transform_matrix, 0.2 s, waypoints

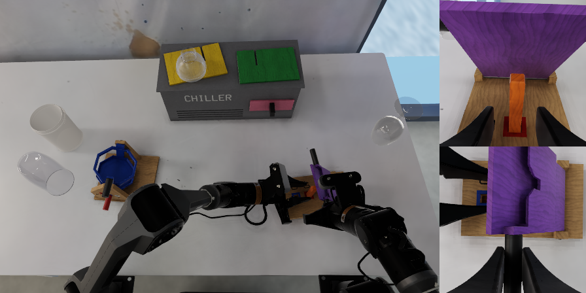R 191 -252 129, 39 5 -92, 12 -99 -1, 14. L 258 -211 56, 12 -95 -30, -99 -13 1, 35. Camera 6 -18 852, 44 4 -90, 1 -100 -4
right matrix: 0.914 0.119 0.388 0.191 0.106 -0.993 0.054 -0.252 0.392 -0.008 -0.920 0.129; gripper: 0.014
left matrix: 0.046 -0.992 0.120 0.258 -0.300 -0.129 -0.945 -0.211 0.953 0.008 -0.303 0.056; gripper: 0.035

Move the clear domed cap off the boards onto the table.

right gripper: 0.000
left matrix: 0.036 -0.992 0.120 0.254 -0.303 -0.125 -0.945 -0.167 0.952 -0.002 -0.305 0.061; gripper: 0.036
